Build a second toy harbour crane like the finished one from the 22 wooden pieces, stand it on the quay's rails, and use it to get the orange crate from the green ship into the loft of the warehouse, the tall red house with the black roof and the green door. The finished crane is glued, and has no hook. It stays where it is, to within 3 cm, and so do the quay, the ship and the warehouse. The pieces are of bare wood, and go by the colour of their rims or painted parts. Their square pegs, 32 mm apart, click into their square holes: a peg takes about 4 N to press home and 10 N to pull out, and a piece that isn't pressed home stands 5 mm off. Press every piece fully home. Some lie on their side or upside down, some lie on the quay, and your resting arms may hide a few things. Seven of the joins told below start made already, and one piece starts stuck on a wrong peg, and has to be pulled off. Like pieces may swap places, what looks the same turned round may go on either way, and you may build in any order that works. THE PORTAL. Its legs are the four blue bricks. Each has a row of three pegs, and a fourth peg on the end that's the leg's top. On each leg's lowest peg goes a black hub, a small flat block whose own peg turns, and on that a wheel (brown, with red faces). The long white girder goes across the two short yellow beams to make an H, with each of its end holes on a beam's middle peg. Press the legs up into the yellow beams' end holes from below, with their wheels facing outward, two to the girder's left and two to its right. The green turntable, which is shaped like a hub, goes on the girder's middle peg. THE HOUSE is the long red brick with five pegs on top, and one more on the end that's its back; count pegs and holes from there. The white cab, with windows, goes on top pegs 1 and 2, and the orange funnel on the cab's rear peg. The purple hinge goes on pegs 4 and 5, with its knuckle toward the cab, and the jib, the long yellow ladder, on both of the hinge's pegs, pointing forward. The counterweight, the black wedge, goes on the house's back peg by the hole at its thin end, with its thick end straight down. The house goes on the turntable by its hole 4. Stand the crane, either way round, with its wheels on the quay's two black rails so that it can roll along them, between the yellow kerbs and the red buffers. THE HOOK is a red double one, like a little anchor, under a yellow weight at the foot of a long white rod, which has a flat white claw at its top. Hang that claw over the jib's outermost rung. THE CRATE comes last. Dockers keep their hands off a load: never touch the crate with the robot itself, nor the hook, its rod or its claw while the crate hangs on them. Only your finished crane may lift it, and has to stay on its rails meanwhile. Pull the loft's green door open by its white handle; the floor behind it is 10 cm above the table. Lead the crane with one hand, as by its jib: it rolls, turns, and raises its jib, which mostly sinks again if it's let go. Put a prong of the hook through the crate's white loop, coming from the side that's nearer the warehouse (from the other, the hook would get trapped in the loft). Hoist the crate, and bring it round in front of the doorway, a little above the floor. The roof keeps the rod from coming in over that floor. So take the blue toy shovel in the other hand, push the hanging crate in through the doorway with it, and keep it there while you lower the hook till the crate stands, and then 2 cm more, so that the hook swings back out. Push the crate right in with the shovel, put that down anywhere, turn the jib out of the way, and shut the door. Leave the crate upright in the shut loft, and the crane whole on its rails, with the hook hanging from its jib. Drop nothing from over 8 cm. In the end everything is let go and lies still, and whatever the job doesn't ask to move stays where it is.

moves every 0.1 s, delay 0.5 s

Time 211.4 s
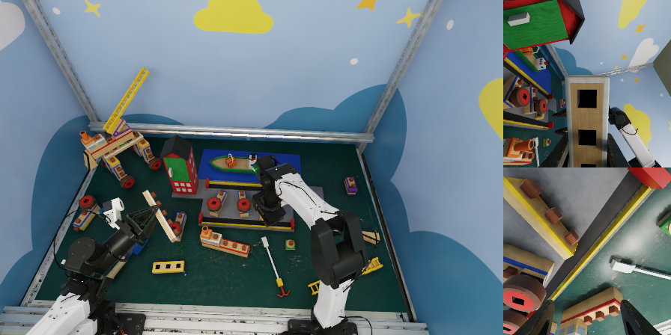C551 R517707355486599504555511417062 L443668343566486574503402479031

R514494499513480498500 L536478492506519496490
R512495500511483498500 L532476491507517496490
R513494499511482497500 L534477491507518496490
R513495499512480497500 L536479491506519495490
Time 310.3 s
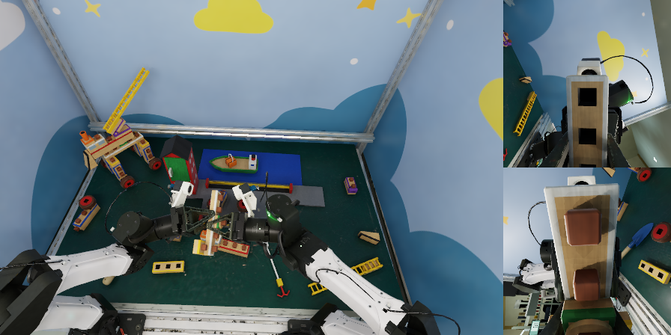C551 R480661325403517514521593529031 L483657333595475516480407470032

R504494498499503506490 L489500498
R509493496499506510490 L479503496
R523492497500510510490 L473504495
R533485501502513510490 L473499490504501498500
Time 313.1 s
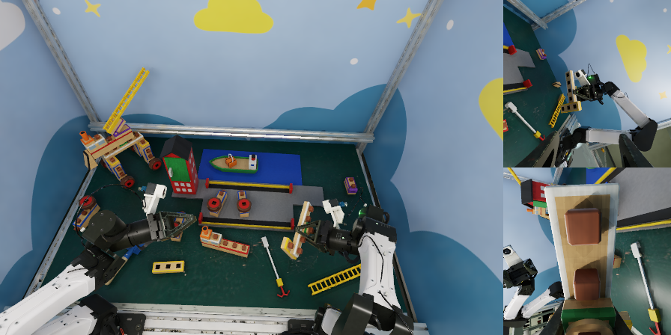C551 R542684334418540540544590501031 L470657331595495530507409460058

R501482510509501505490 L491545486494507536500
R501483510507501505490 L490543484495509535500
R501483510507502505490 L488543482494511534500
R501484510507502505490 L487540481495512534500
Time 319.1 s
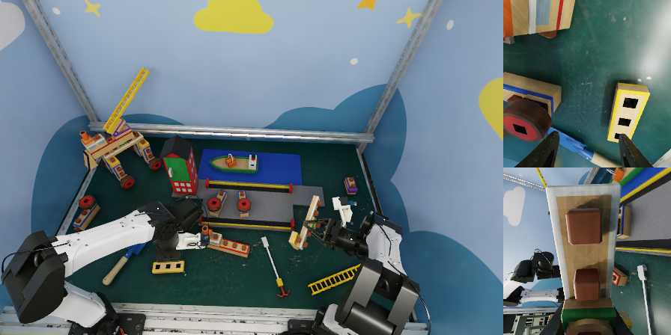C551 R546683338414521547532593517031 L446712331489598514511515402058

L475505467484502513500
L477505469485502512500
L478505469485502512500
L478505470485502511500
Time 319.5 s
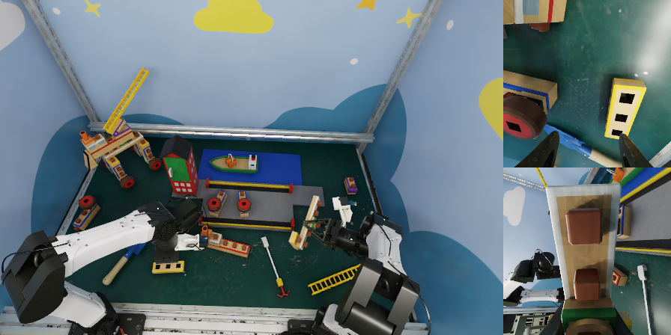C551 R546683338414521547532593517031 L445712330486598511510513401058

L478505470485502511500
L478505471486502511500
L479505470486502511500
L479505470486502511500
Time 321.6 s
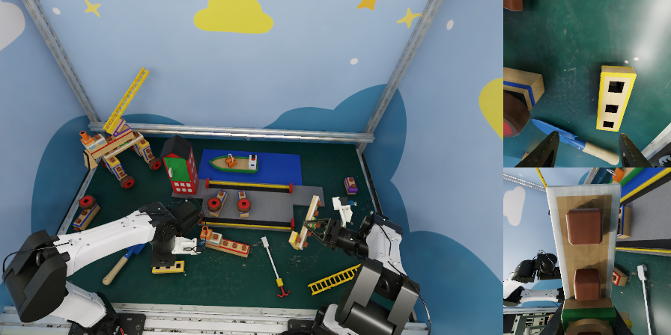C551 R546683338414521547532593517031 L442713327482598507509508401058

L489500484493501505500
L489500484493501505500
L489500485493501505500
L489500485493501505500
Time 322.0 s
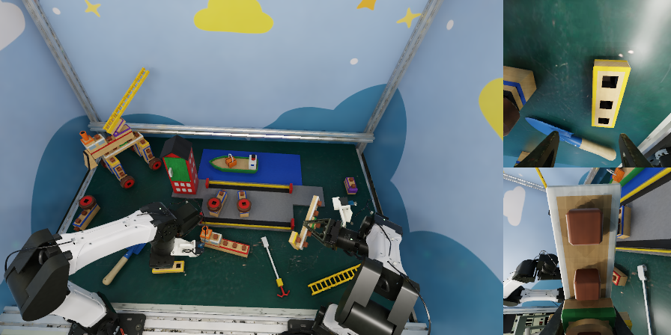C551 R546683338414521547532593517031 L440713326479598504509506401058

L491499487494501505500
L492499488495501504500
L492499489495501504500
L492500489495501504500
L492500489495501504500
L492500490495501504500
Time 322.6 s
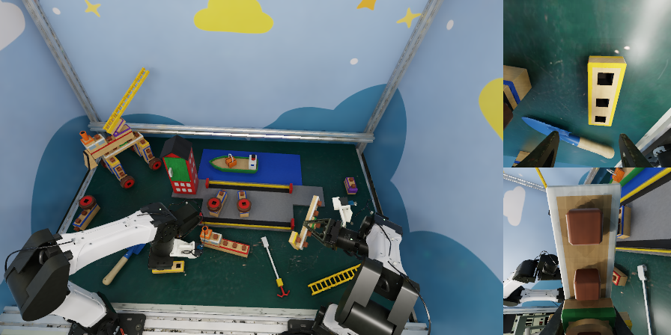C551 R546683338414521547532593517031 L440713324478597502509504400058

L492499490495501504500
L492499490495500504500
L492499490495500504500
L492500490495500504500
R498497502502499501490 L492500490495500504500
R495492506505497502490 L492500490495500503500
R493490508506497503490 L492499490495500503500
R495491508505497502490 L492500490495500504500
R498495505503499502490 L492499491496500504500
R501497504 L492499491496500504500
R501499503 L492500491496500504500
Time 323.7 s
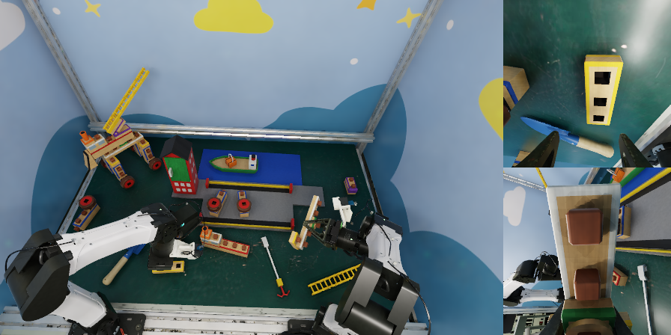C551 R546682338414521547532593517031 L439713324477597502508504400058

R501500503 L492500490495500503500
R500499502 L493500490495500503500
R500499502 L493500490495500503500
R501499502 L492499491496500504500
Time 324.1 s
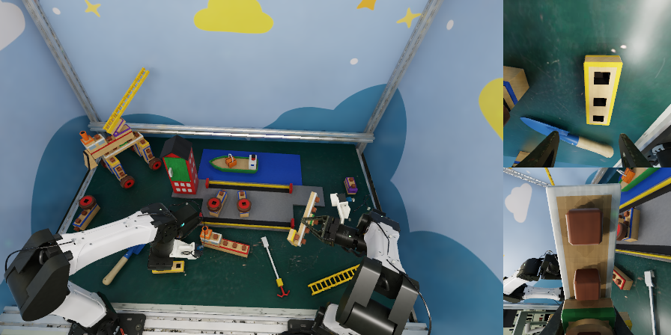C551 R544680340413518545530593522031 L440713324477597501508503400058

R500499502 L492499491496500504500
R500499502 L492499491496500504500
R500499502 L492499490495500503500
R500499502 L493499490495500503500
R500499502 L494500492496500503500
R500499502 L494500493497500503500
L494500493497500503500
L494500493497500503500
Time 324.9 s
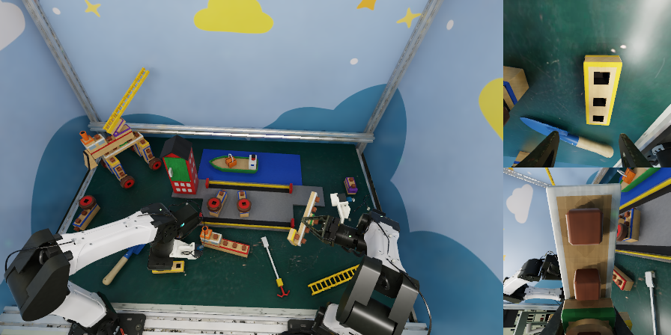C551 R544680340412517545529593522031 L439713324477597501508503400058

L495500493497500502500
L495500493497500502500
L495500493497500502500
L495500494497500502500
L495499494497500502500
L495499495497500502500
L496499495498500502500
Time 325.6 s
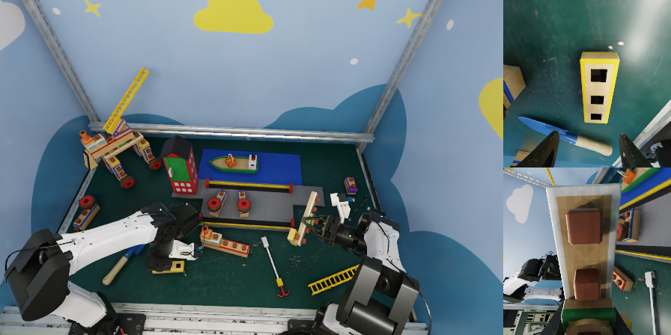C551 R544680340412517545529593522031 L439713323476597500508502400058

L496499495
L496500496
L497500496
L497499496
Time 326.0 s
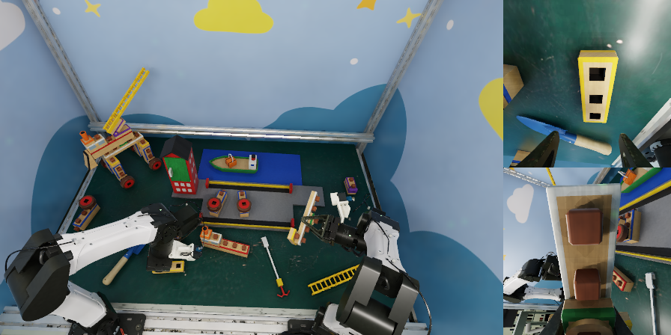C551 R544680340412517545529593523031 L439713323476597500508502400058

L497499496
L497499496
L497499496
L497499496
L497499496
L497499496
L498500497
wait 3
L497508499
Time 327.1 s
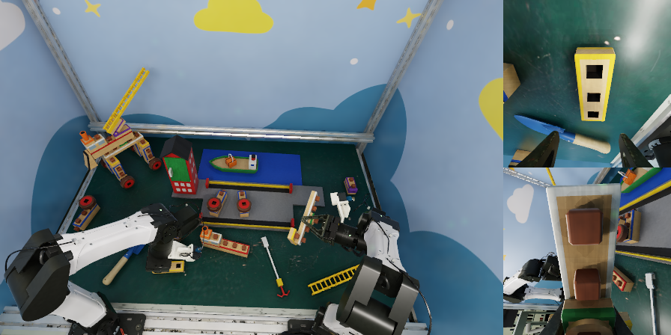C551 R544680340412517545529593523031 L438713322475597499508501400058

L494515500499501501500
L495514501
L498515505
L500515506
L499516506
L499514507
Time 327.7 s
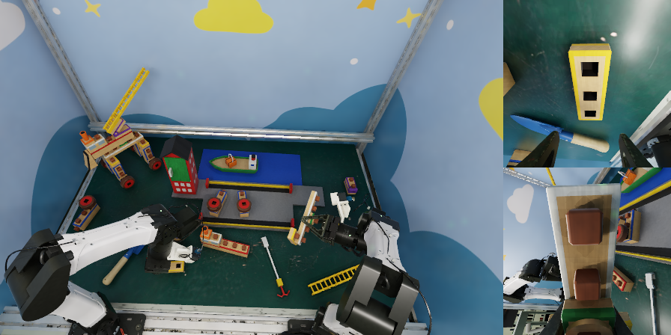C551 R544680340412517545529593523031 L437714321473596497508499400058

L499512508
L499511508
L499509507
L499509507
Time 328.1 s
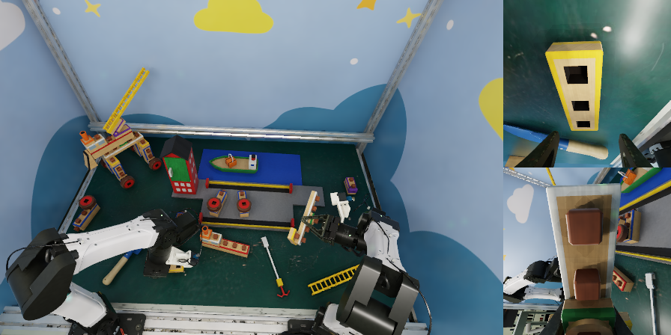C551 R544680340412517545529593523031 L435719319472596496506498400058

L499509507
L499509506
L499506506
L500504506
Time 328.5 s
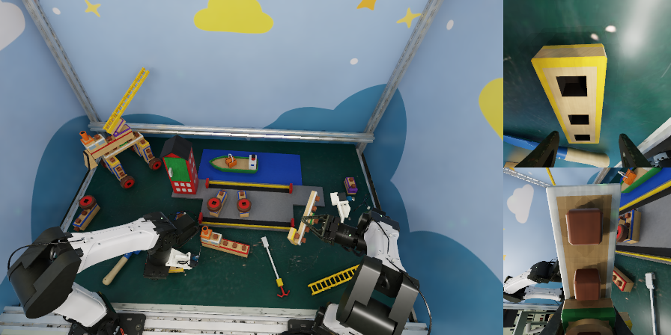C551 R544680340412517545529593523031 L435722320473596496506498400058

L500503506
L499502506
L499502505
L499502505
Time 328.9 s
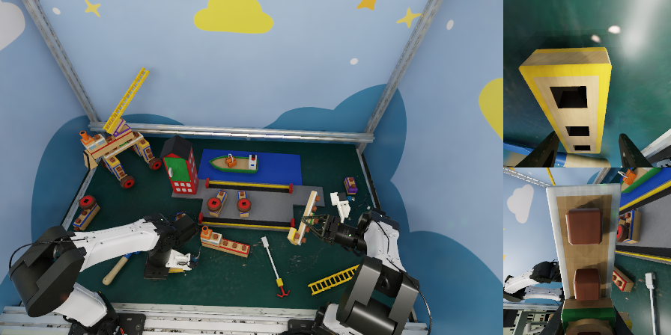C551 R544680340412517545529593523031 L434724320473596496506498400058

L499502505
L499502505
L499502505
L499502504
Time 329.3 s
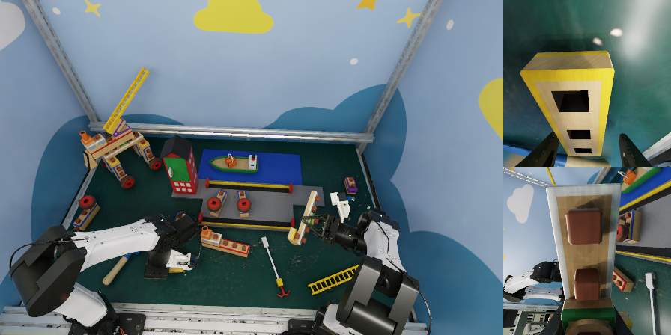C551 R544680340412517545529593523031 L434724320474596497506498400058

L499501503
L500501502
hold
hold
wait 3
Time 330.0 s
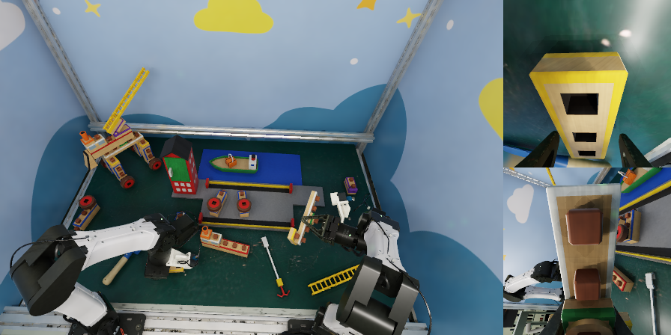C551 R544680340412517545529593523031 L434725321474597497507499400058

L499500501501500501460
L499499501501500501460
L499499501501500501461
L500500500500500500470
L500500500500500500469
L500500500500500500470
hold
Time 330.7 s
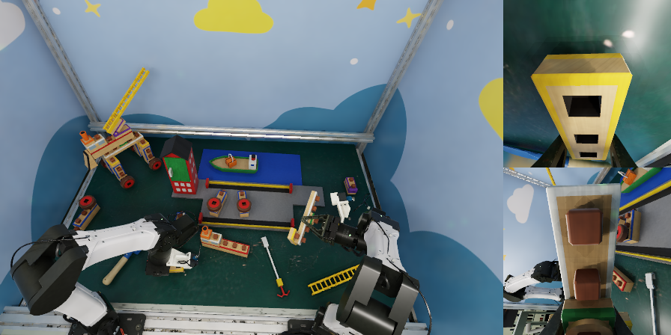C551 R544680340412517545529593523031 L434725321474596498506499400035

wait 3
R489498495499496497490 L500488500
R477497490498492493490 L500477500
R466495485498488490490 L493468504500497500490
R463495483499488487490 L487461508501494499490
R464499485498490486490 L480460509501493500490
R466502487498492487490 L474464508500492501490
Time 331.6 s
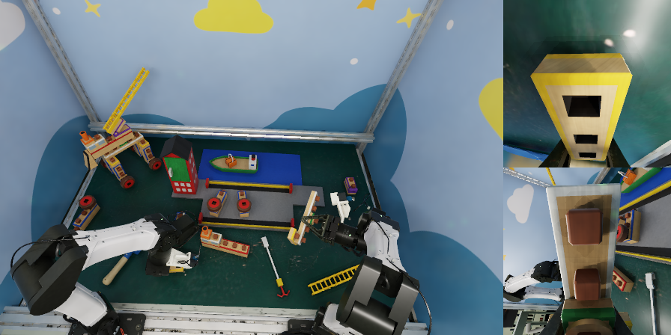C551 R544680340412517545529593522031 L434725321474596498506499400031

R466504489498494488490 L471468509500491501490
R466505490499495488490 L468471510500490501490
R478507497499499490490 L477476507500493500490
R478505500501501493490 L478477508501494500490
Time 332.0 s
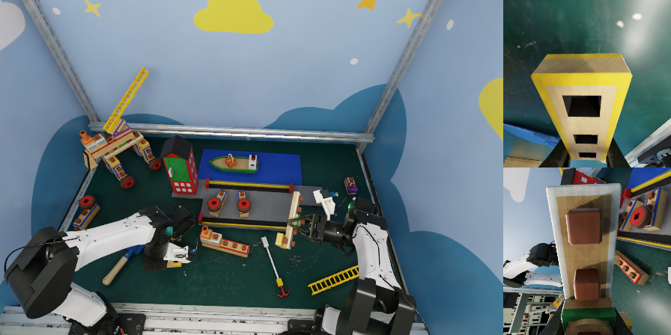C551 R534677336408521533530592527031 L433719323474596497510499400031

R475505500503502496490 L476477510501493499490
R466502495505500497490 L470475513501491499490
R475499501506503498490 L478479510502494500490
R475495506507505502490 L482482508501496500490
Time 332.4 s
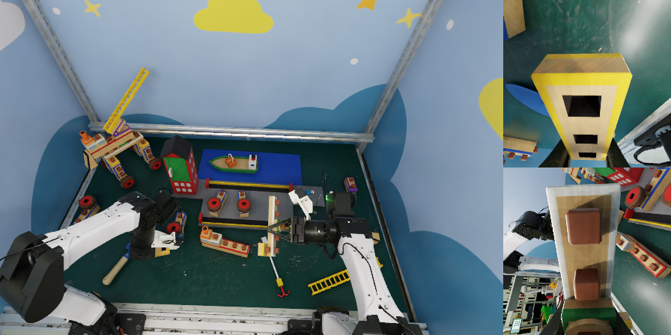C551 R518673329406530516534588532031 L423711328474596493524499403031

R471494506507506505490 L484485506500497500490
R463493501507504508490 L482484508500495500490
R472489506508506508490 L486487507500496500490
R472484510508508513490 L498487503502499497490
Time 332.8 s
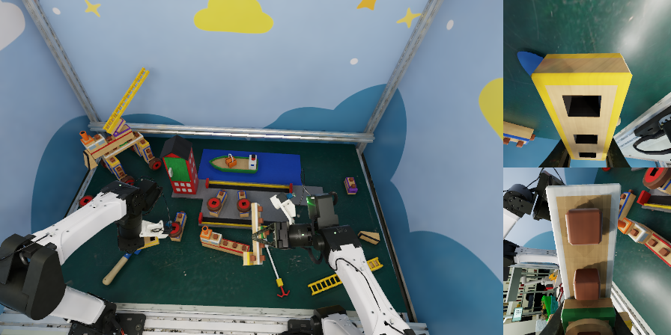C551 R508674323406533508534588533031 L415706332475596490535499406031

R469480510507508517490 L507485500505501494490
R465480505507506519490 L511483500507501493490
R462475504504505523490 L519476500512501488490
R460471505503506527490 L525470500515501483490
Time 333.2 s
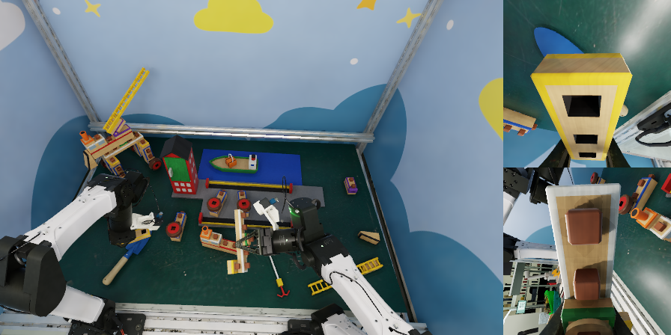C551 R497675319405531503530589534031 L409703335476596489540500409031

R472470508504507524490 L522475500512501485490
R474464507503507527490 L526473501513501483490
R474458506502506531490 L530472502514502481490
R474461503500505531490 L535468502517504478490
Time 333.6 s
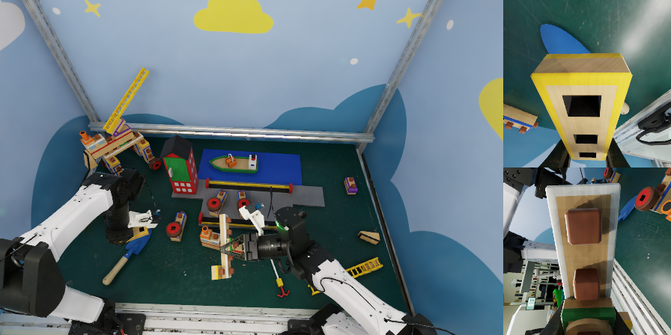C551 R487676316402522500520593532031 L409701335478597491541501409031

R479463500499504530490 L538464503520505477490
R493458504502507526490 L540463504521506476490
R502457507505508522490 L541464505520507475490
R507460509506509518490 L541464506520508475490
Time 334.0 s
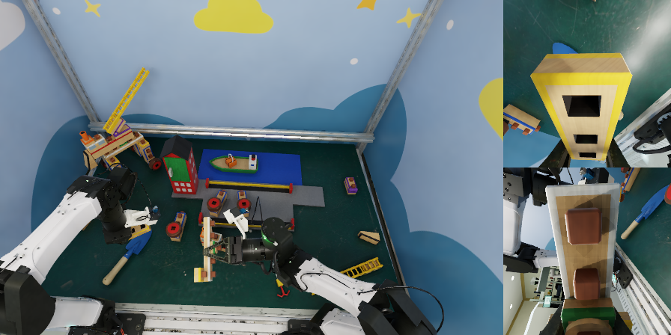C551 R476676314400508496507596526031 L414695334491600502542505409031

R507468509506508515490 L542464506520509475490
R507473509505508512490 L543464506520511475490
R506477509505508511490 L543465505520512475490
R506479509504508510490 L544465505519513475490
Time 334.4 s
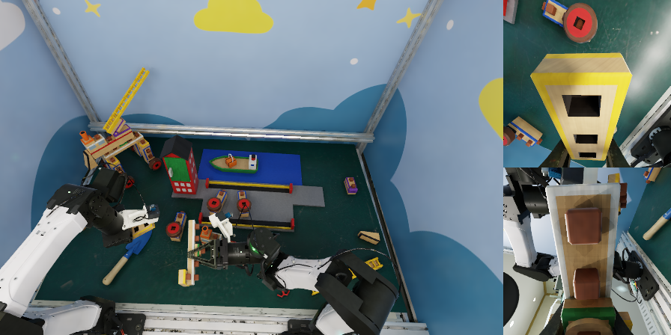C551 R467675312400494492492598520031 L421687332510598516540511409031

R506479509504508510490 L544463505520514475490
R506479509504508510490 L546461506520515475490
R506479509504508510490 L545461506520516476490
R506479509505508510490 L536466506516513480490
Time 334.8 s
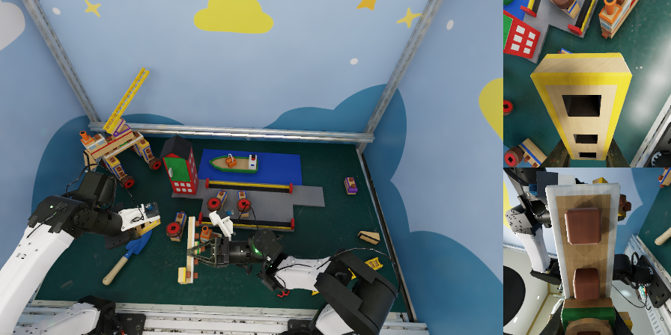C551 R467672312401488493487597521031 L429680332528592528537517409031

R506480509505508510490 L533468506515512482490
R506480509504508510490 L532470506514512483490
R506480509504508510490 L532471504514512484490
R506481509504508509490 L528471503513511485490
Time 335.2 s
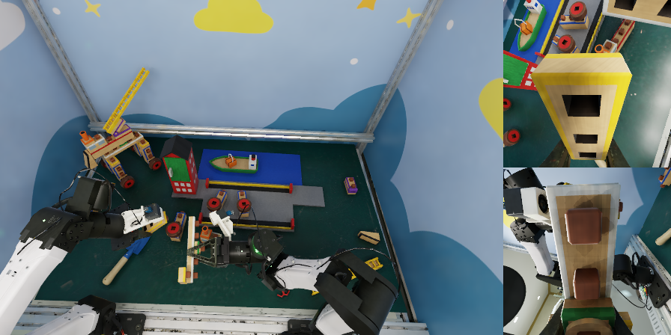C551 R467671312401488493487597521031 L440673331550579536530524407031

R506481509504508509490 L525473504511508487490
R506481509504508509490 L522476504510507489490
R506481509504508509490 L522479503508506490490
R506481509504508509490 L520482504507505491490
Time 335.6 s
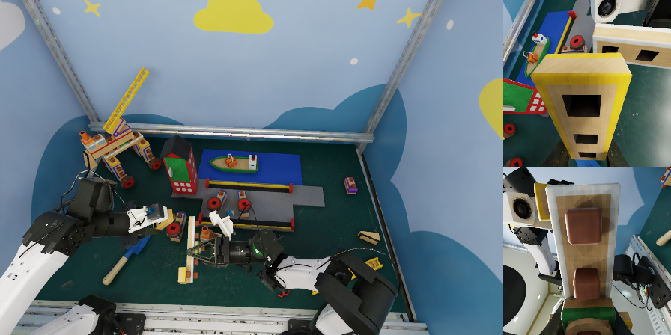C551 R467671312401488493486597521031 L446670332560571537525527407031

R506481510504508509490 L520483504506505491490
R505482508504508509490 L518484505506504492490
R505485506504506508490 L515483504506504492490
R505487504503505507490 L513482503506503493490
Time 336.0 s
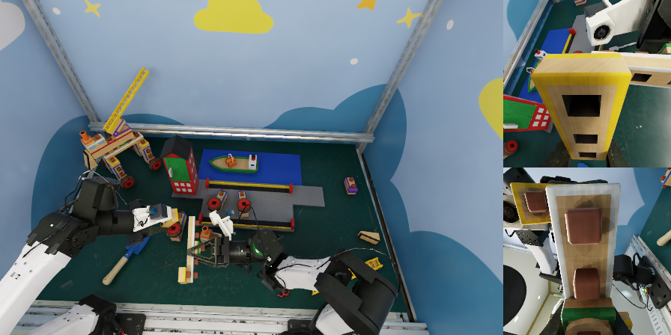C551 R467671312401487492486597521031 L451668333567564536520531407031

R505488504503505506490 L511482502506503493490
R504490504502504505490 L510482501506503493490
R504490504502504505490 L510482501506503493490
R504490504502504505490 L510482501506503493490
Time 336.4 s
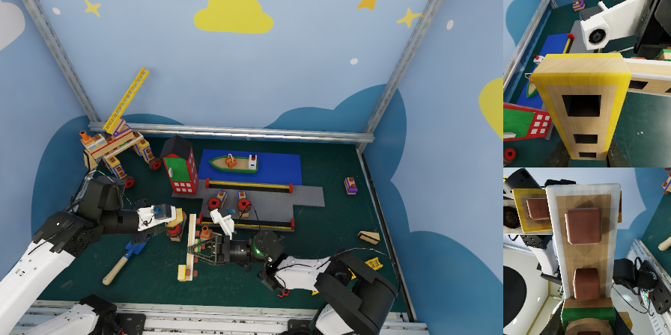C551 R467669313401485495484596523031 L454668333569563535519531407031

R504490503502504505490 L509482501506503493490
R504490503502504505490 L509483501506503493490
R504490504502504505490 L510483501506503493490
R504490504502504505490 L509483501506503493490
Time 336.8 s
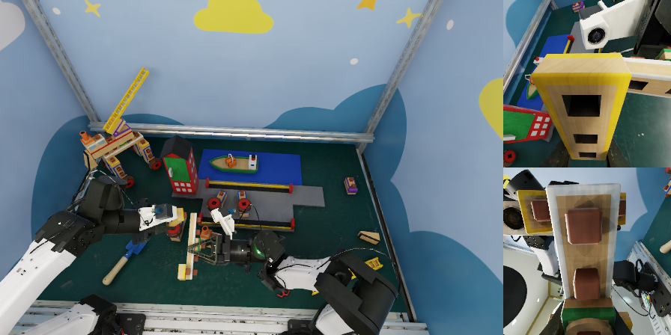C551 R467669313401484496483596524031 L455668334570563535518531407031

R504490504502504505490 L509482501506503493490
R504490503503504505490 L509482501506503493490
R504490503503504505490 L509482501506503493490
R504491503502503505490 L509481501506503493490
R504491502502503504490 L509482501506503493490
R504491502502503504490 L509481501506503493490
R503493501502503504490 L509482501506503493490
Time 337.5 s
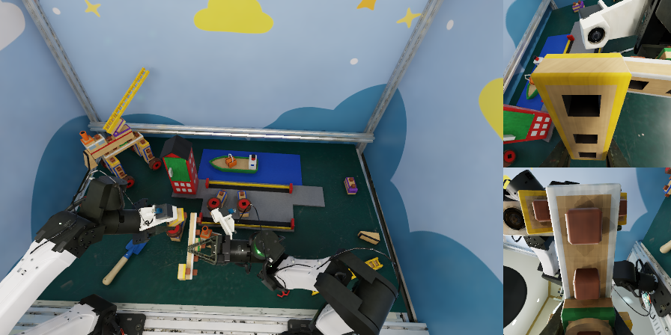C551 R467669313401484496483596524031 L455668334570563535518531407031

R503493502502503504490 L509481501506503493490
R504492502502503504490 L510481501506503493490
R503492502502502503490 L510481501506503493490
R503492502502502503490 L509481501506503493490
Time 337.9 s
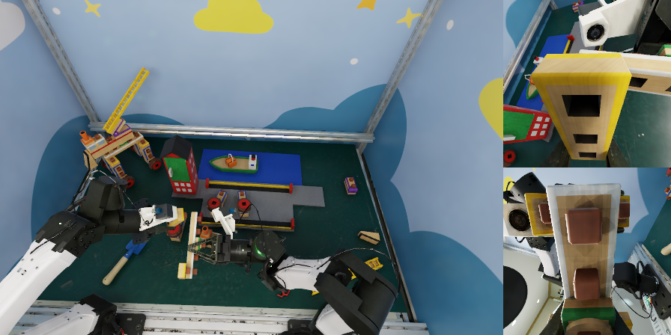C551 R467668313402483497483595524031 L455668334570563535518531407031

R503492501502502503490 L509481501506503493490
R503493501502502503490 L509481501506503493490
R503492501502502503490 L509481501506503493490
R503492501502502503490 L509481501506503493490
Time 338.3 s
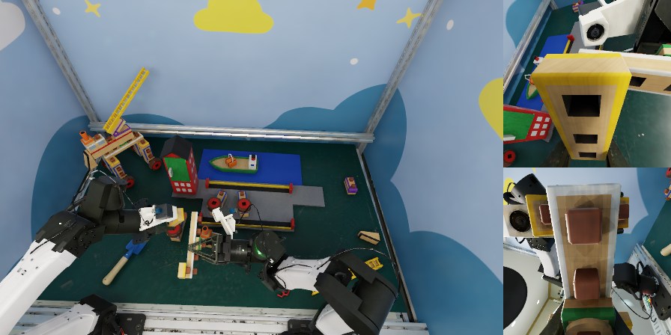C551 R467668314402483497483595524031 L455668334570563535518531407031

R503493501502502503490 L508483501505502494490
R503493501502502503490 L507486500505502495490
R503492501502502503490 L505489499503501497490
R503492501502502503490 L503492499503501498490
R503493501502502503490 L502494499
R503493501502502503490 L502494500
R503492500502502503490 L501494500
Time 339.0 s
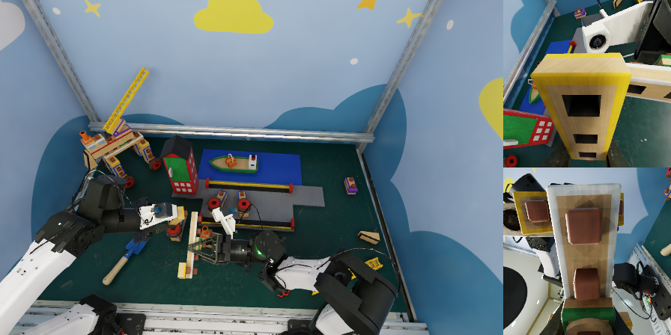C551 R467668314402483497483595524031 L456666334572559535518533407031

R503492501502502503490 L501495499
R503492501502502503490 L501495499
R503492501502502503490 L501495499
R503492501502502503490 L501495499
R503493501502502503490 L501495500
R503493501502502503490 L501495500
R503493500502502503490 L501496500
R503493501502502503490 L501497500
R503493501502502503490 L501497500
R502494501502501502490 L503502500500500498490
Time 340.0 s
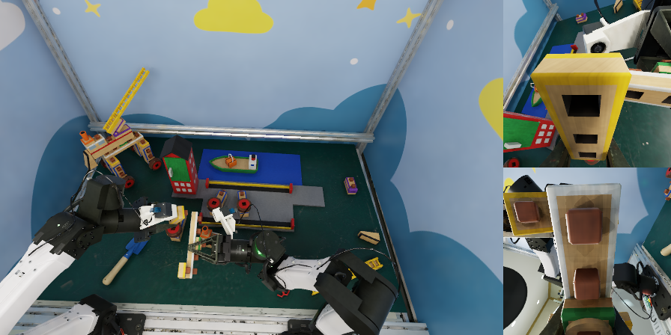C551 R467668314402483497483595524031 L457665334573558536518534408031

R501496500 L504506501499499497490
R501497500501501501490 L505510501498499496490
R501498499 L504511501497499496490
R501499500500500501490 L504509501498499496490
R500500500 L504507501498499496490
L505505502499499497490
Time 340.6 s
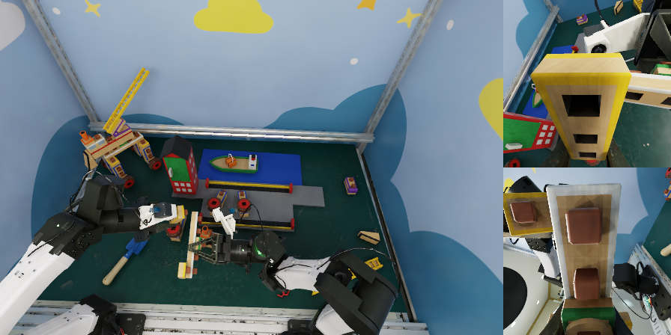C551 R467668314402483498483595524031 L457665334574557536518535408031

L506503502
L505502502
L504502503
L502503503
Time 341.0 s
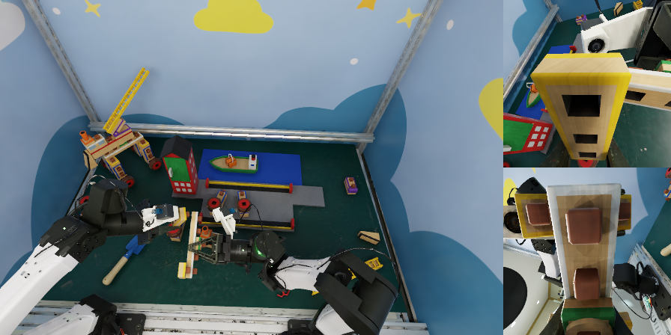C551 R467668314402483498483595524031 L458668334575556535520531407031

L501504503
L500505503
L500506502
L499505502
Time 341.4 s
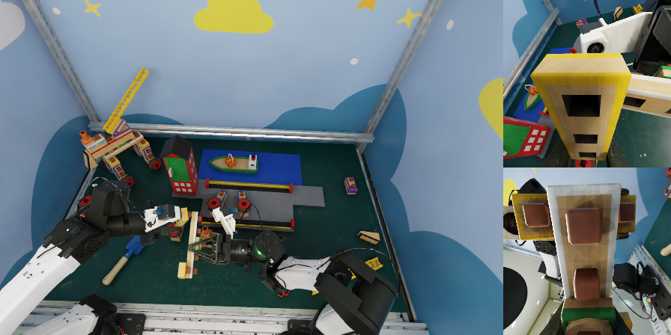C551 R467668314402483498483595524031 L459669334577554535521530407031

L499505502
L499504502
L499504502
L499504502
